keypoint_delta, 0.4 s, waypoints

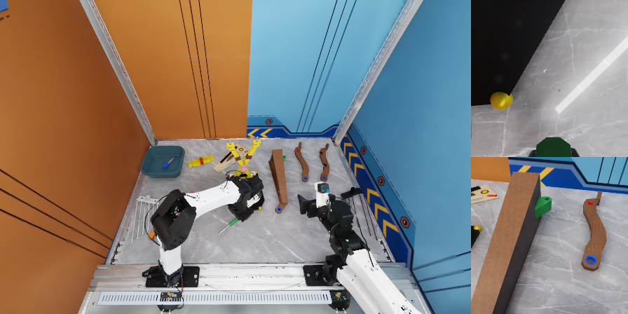R 305 734 404, -17 34 92, 98 -1 18, 94. L 9 816 349, 2 100 2, 64 0 -77, 19. Camera 876, -1 76 64, 100 1 0

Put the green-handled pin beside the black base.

R500500500496500499504500501 L531517496498500521528500495
